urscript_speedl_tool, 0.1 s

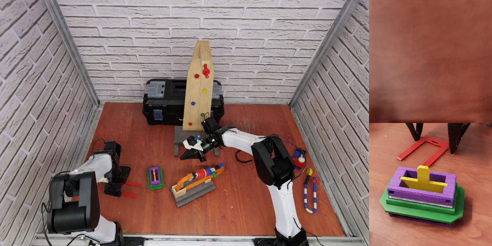R 3 794 446, -88 34 -34, -37 -3 93, 0. L -264 874 348, 1 100 0, 18 0 98, 78. Camera 887, 1 78 63, 100 -1 0

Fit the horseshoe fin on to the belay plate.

speedl(in_tool([0.000, 0.000, 0.000, 0.00, 0.00, 0.00]), a=5) # right
rq_move(255) # right
speedl(in_tool([0.002, 0.003, 0.002, 0.00, 0.00, 0.00]), a=5) # left
rq_move(63) # left
